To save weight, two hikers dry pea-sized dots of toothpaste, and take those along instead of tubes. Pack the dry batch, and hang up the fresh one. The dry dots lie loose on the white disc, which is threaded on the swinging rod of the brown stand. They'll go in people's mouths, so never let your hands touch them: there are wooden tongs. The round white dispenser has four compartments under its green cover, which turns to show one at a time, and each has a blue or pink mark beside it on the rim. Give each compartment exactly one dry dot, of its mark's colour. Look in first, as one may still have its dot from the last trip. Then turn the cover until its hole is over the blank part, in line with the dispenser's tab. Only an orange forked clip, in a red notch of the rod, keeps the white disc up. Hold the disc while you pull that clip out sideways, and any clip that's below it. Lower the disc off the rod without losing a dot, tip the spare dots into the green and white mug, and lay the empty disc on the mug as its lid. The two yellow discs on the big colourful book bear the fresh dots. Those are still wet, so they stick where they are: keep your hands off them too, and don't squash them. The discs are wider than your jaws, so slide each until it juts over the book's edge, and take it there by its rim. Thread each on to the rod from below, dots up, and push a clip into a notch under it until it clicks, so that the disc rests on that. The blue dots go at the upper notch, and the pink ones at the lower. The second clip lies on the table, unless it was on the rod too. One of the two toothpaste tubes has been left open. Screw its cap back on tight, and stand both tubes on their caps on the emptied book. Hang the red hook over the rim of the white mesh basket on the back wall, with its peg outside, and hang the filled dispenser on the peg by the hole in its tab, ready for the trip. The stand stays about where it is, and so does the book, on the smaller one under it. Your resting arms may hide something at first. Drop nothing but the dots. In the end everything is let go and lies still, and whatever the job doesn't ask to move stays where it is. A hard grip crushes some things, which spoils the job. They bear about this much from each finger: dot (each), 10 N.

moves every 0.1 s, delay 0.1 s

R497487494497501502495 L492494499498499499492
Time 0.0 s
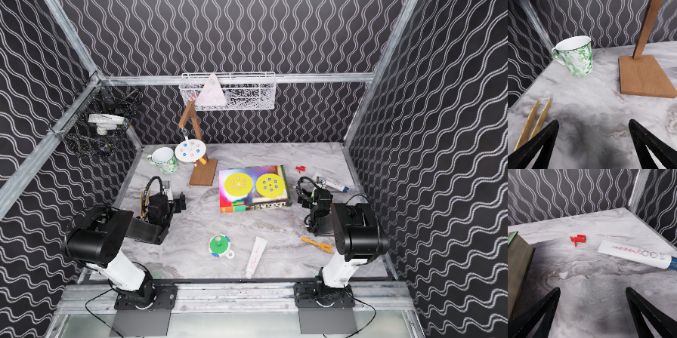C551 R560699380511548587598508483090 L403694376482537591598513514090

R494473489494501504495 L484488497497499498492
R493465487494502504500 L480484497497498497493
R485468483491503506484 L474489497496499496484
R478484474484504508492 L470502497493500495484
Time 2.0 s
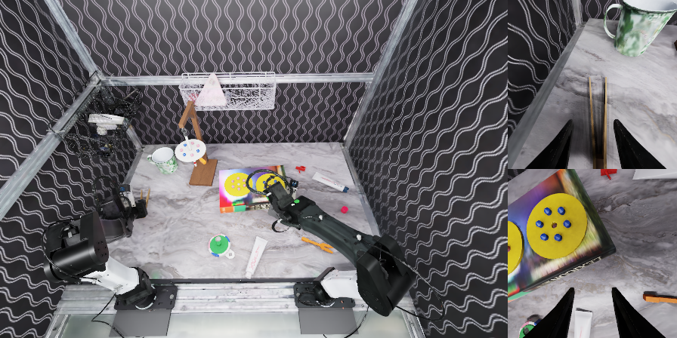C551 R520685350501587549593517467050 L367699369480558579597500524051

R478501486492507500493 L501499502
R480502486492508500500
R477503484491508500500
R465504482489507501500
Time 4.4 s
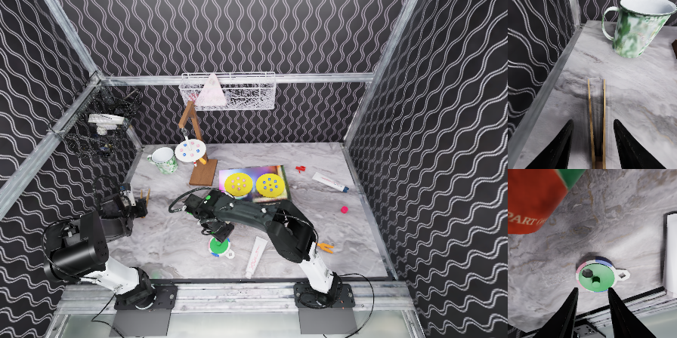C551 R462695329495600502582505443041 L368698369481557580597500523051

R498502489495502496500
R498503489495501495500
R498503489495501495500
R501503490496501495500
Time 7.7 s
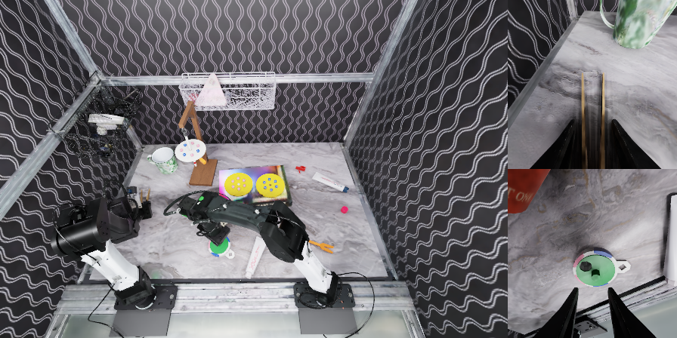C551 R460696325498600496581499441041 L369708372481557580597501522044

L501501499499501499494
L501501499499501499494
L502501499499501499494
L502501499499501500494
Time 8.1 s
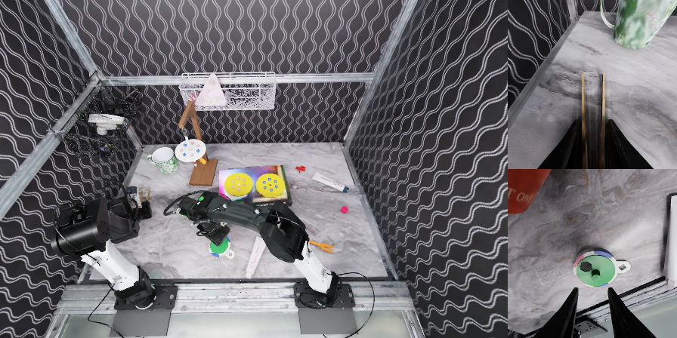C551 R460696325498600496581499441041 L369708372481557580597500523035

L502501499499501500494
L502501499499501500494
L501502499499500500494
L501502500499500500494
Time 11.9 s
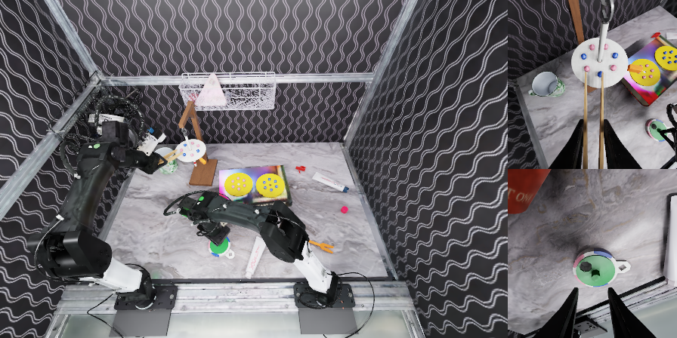C551 R460696325499600496581499441041 L412643381533574558587501450024

L500491515506499500500
L500489514506499500500
L500488512507499500500
L500488512507499500500
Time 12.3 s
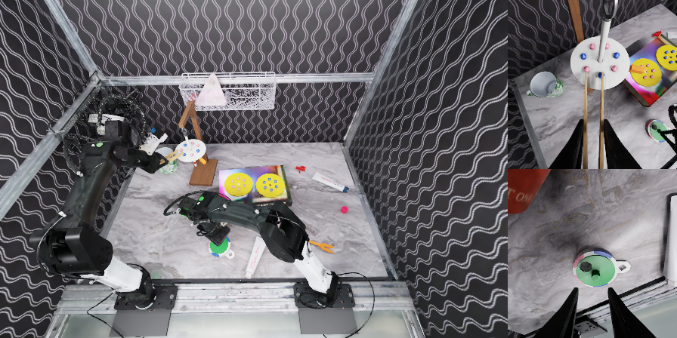C551 R460696325499600496581499441041 L412643382533575557587500450024

L500489512506499500500
L500489512507499500500
L500489511506500501500
L500492509505500501500
L500494506503500501500
L499498503
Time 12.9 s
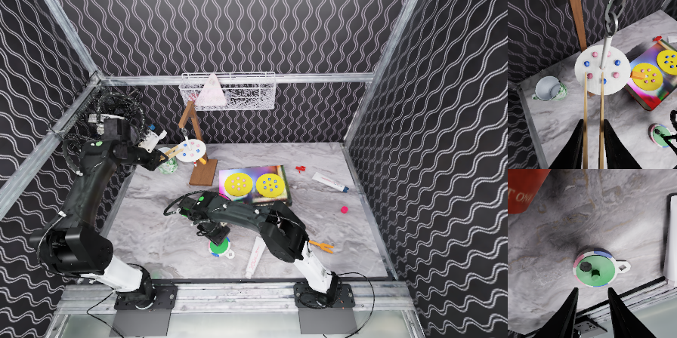C551 R460696325499600496581499441041 L412641384532572561587503450024

hold
hold
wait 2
R505498486500497500500 L500502500
R511497473500494500500 L500503500499499500500
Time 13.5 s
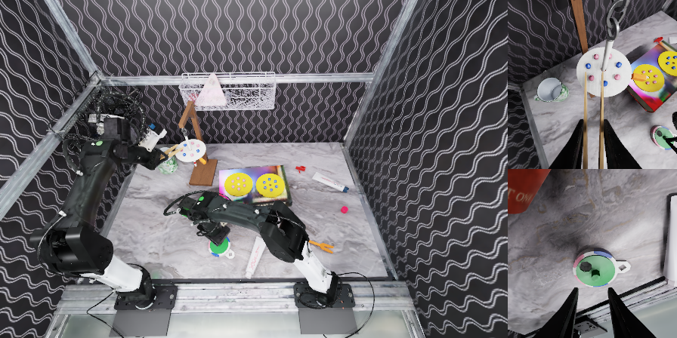C551 R460697325499600496581499441041 L412640385532572562587504451024

R514493462500492501500 L500504501
R511483460502490505500 L500504500
R508480462502491507500 L500504500
R508484464502491507500 L501504499
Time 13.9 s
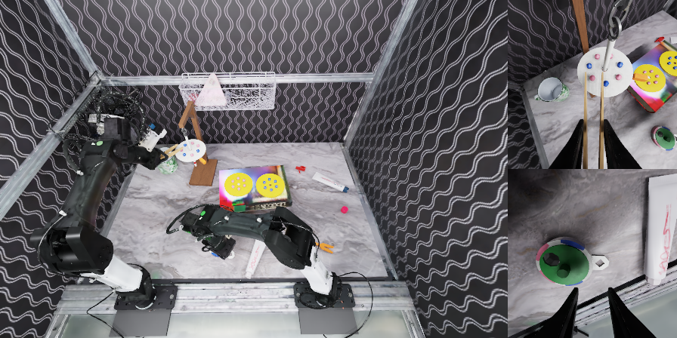C551 R467699313505600494586493449041 L412641385531572562587504451024

R503489478502494506500 L501509501497500499500
R498491490501498505500 L500514502496500499500
R494490500501500505500 L501518504494500499500
R494490502501501505500 L501519504494500499500
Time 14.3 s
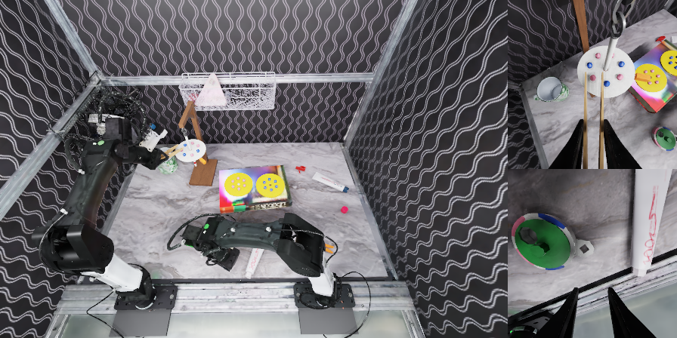C551 R470698305503600495589495455041 L412642386531573561587503451024

R495490502501501504500 L501513502496500499500
R496490501501501504500 L501507499
R496490501501501504500 L501502498
R497491501501501503500 L501502498
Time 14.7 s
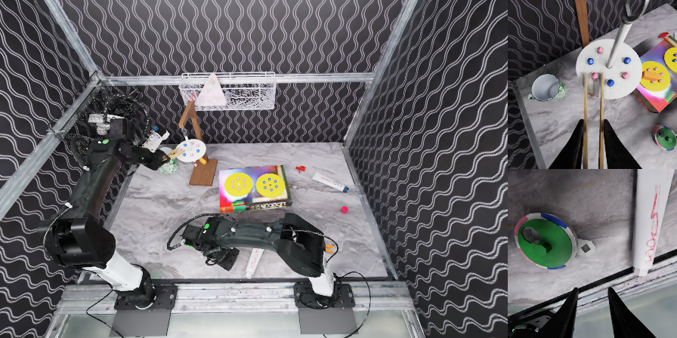C551 R469697305502600495589496455041 L411646388532575558587501451024

R498494501 L501502497
R498498501 L501502498
L501502497
L501502497
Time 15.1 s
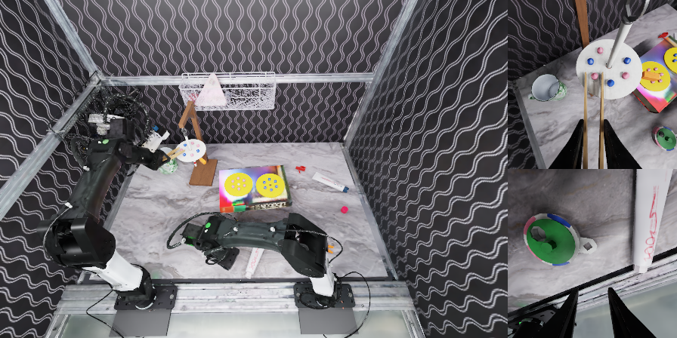C551 R469695305500600496589498454041 L411646388532575558587501451024

L501502498
L501501498
L501500498500500500495
R501502500 L501500498500500500495
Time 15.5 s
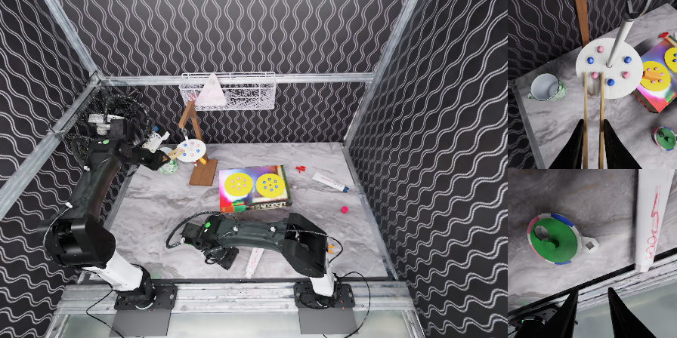C551 R468695305499600496589499454041 L411647387532575558587501451023

R501502500 L501499498500500500494
R502502500 L501497499500500500494
R502502500 L500497499
R501502499 L500497499
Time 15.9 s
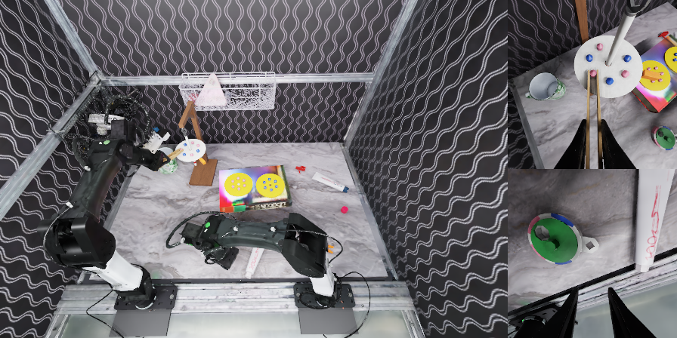C551 R468695305499600496589499454041 L412647387532576557587500451017

R501502499 L500497499
R501502500 L500497499
R501502500 L500484494504500500500
R501502500 L500471489508500500500
R501502500 L497462479511500501500
L493462472512500501500
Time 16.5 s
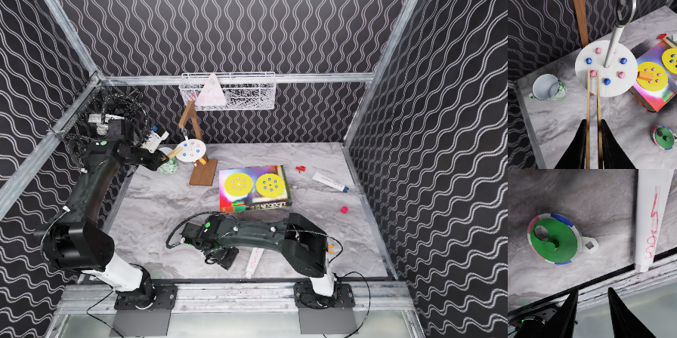C551 R468695305499600496589499454041 L412642385532573561587503451017

L494478479507500501500
L496497477502506501500
L499510475499512501500
L503520470497519502500
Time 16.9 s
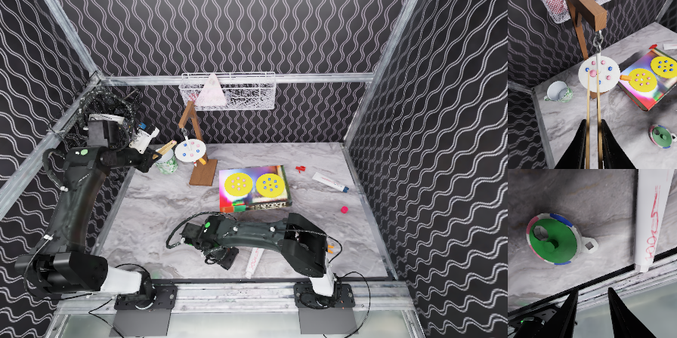C551 R468695305499600496589499454041 L411631377532566568586509451017

L509519467498524502500
L515522469499528502500
L517528471498529502500
L518534474497529502500
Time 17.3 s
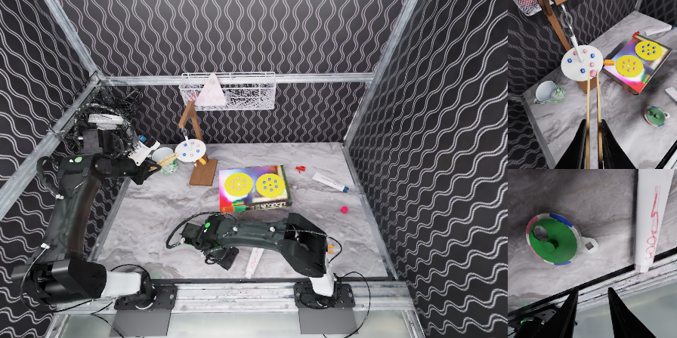C551 R468695305499600496589499454041 L413636368543568560575510434017

L517536475497529502500
L517538477497529502500
L517540478497529501500
L517543479496529501500
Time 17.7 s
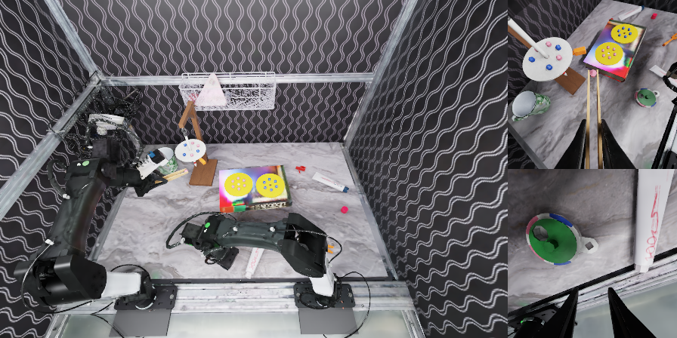C551 R468695305499600496589499454041 L419645361555570545555511417017

L517545479495529501500
L517545478495529501500
L518544478495530500500
L517544477495529499500
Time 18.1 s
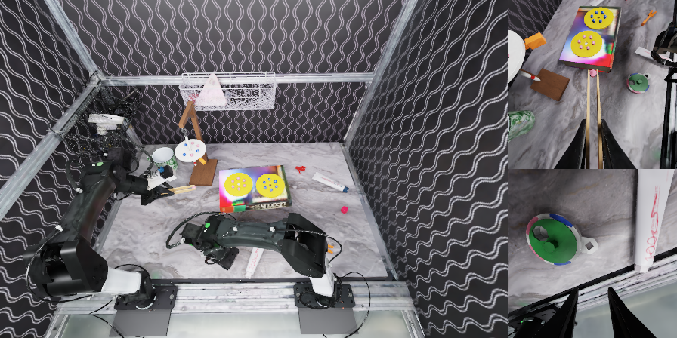C551 R468695305499600496589499454041 L423658356561574528531510405017

L516544476495529499500
L516543475494529499500
L516542474494529499500
L515542474493528500500
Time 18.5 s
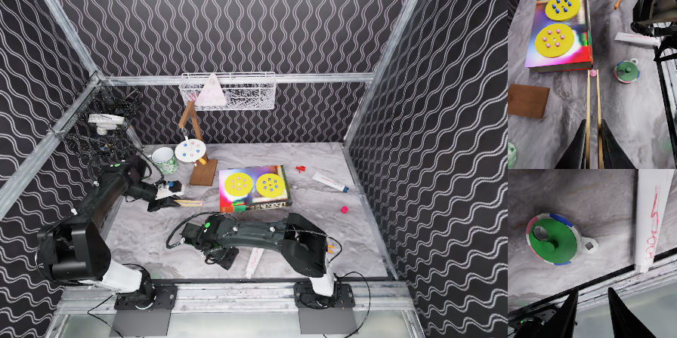C551 R468695305500600496589499454041 L428670351565576509503508400017

L513543472493528500500
L511541474493525501500
L509537476493521501500
L507532479494517501500
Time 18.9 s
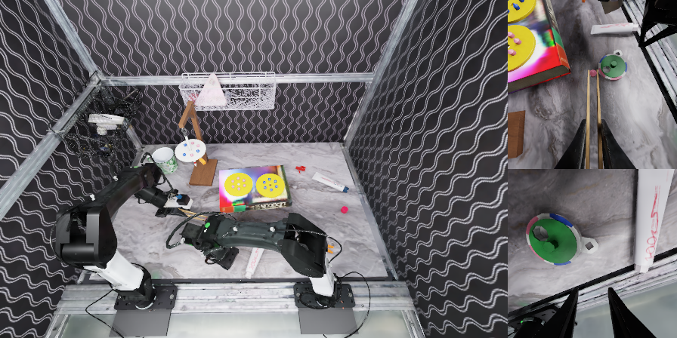C551 R468695305500600496589499454041 L434681346564576489477505403017

L504522484495511501500
L503519486495506501500
L504518487495504500500
L505519487494503500500
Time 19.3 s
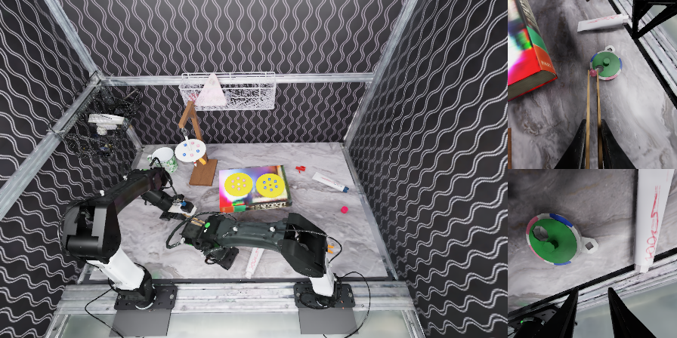C551 R468695305500600496589499454041 L436686344562576483467506406017

L505517487494502500500
L505516488494501500500
L504516488493501501500
L504515488493500501500
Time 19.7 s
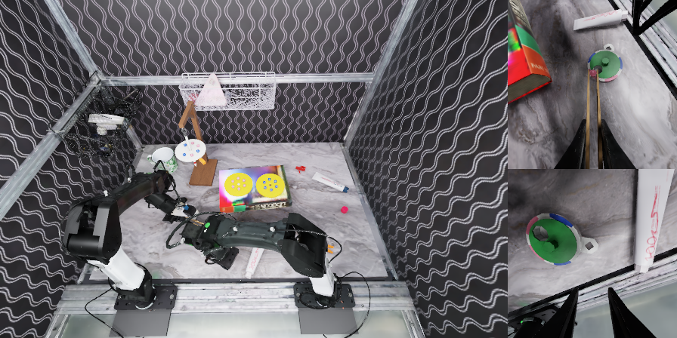C551 R468695305500600496589499454041 L438690342562577482465507407017

L504514489492500501500
L502513488492499501500
L500511489492499500500
L499510489492499500500
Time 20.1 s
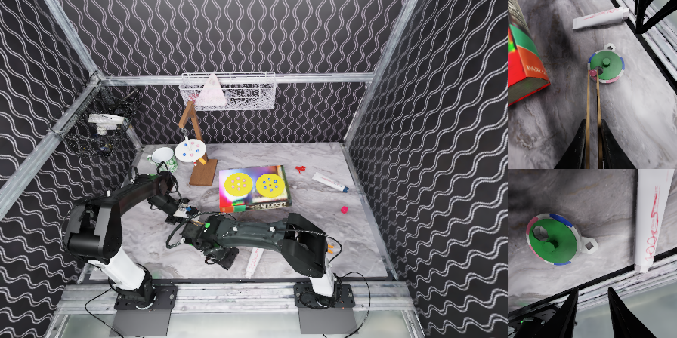C551 R468695305500600496589499454041 L439691342562577483464507407017

L499508489492500500500
L499508489492500500500
L499508489491500500500
L499507489492500500500
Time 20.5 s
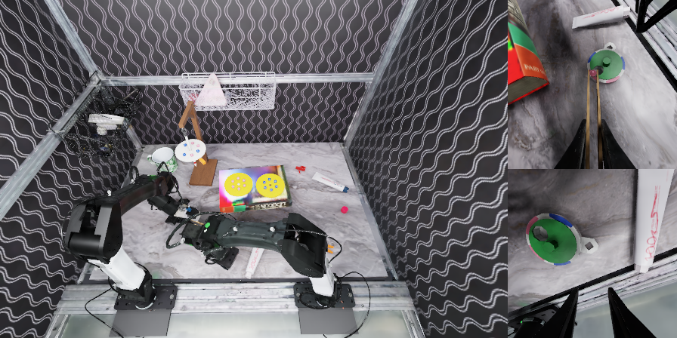C551 R469695305500600496589499454041 L439692342561577482464506407017

L499503491494500500500
L500500493496500500500
L500499496
L500499498
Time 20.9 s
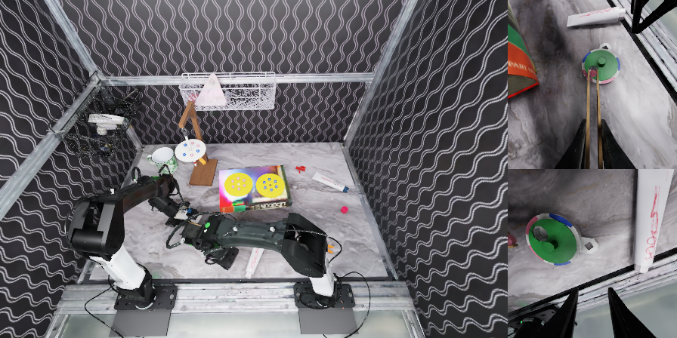C551 R469695305500600496589499454041 L439694340561576478464501407017

hold
hold
hold
hold
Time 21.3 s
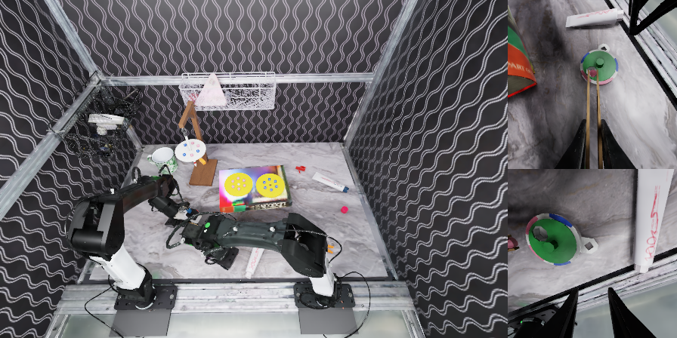C551 R469695305500600496589499454041 L439694339561576477464500407017

L508501499502501502500
L515503498503501506500
L515507499504501506500
L510510502505500507500
L502507507506498505500
L498504510506498504500
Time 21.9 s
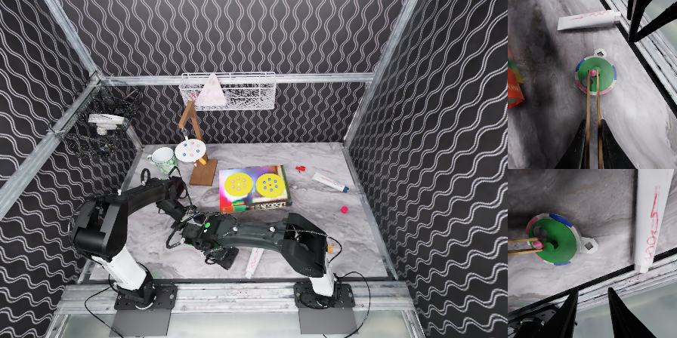C551 R469695305500600496589499454041 L444696336558577473461497408017

L498501510506499503500
L497501510507499503500
L497501510507499503500
L497501509507500503500
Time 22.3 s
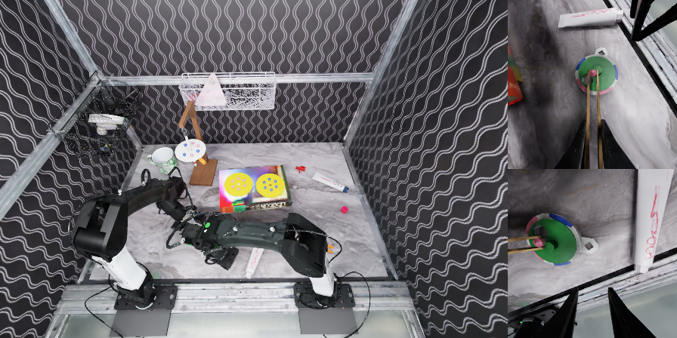C551 R469695305500600496589499454041 L444696336558577474463496407017

L497501508506500503504
L498501506504500503500
L499500502
hold
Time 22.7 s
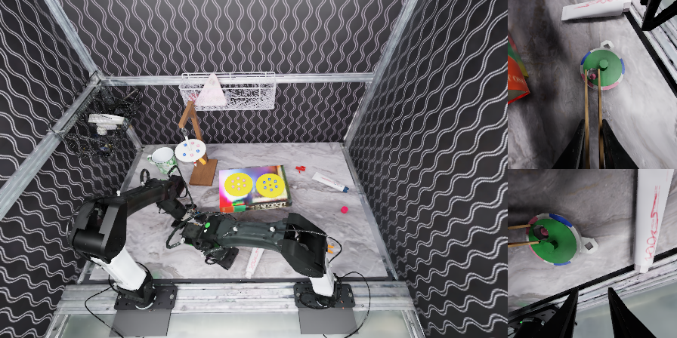C551 R469695305500600496589499454041 L444697339555580478463500407020

L501498498
L501498498
L502484500506500497500
L502469502513500496500
